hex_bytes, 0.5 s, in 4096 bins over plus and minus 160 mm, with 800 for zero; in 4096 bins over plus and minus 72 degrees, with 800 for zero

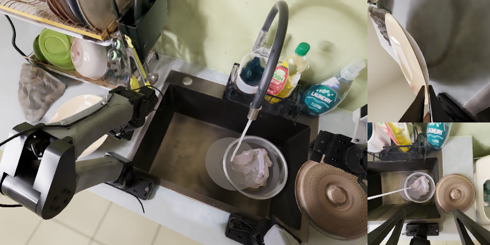R 359 458 140, 16 91 39, 92 0 -39, 91. L -250 620 269, -65 75 13, 73 67 -17, 8. Camera 907, 1 90 43, 100 -1 0

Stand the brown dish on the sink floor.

7FE7FE80180180280100F7F77F98018057FD808FFF
